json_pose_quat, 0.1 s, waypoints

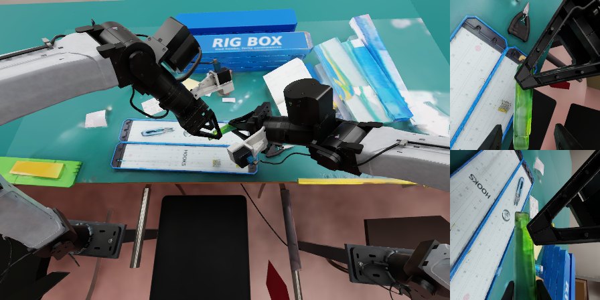R 291 9 137, 28 84 -46, 46 30 84, 20. L 270 60 149, -17 -59 -79, -73 -46 50, 50. Camera 55 1 551, 38 6 -92, 8 -100 -3
{"right": {"position": [0.291, 0.009, 0.137], "rotation": [0.006, -0.282, -0.807, -0.520], "gripper": 0.020}, "left": {"position": [0.270, 0.060, 0.149], "rotation": [0.321, 0.852, -0.410, 0.053], "gripper": 0.050}}

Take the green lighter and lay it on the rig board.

{"right": {"position": [0.290, 0.010, 0.139], "rotation": [0.008, -0.287, -0.803, -0.522], "gripper": 0.000}, "left": {"position": [0.271, 0.061, 0.147], "rotation": [0.320, 0.854, -0.406, 0.057]}}
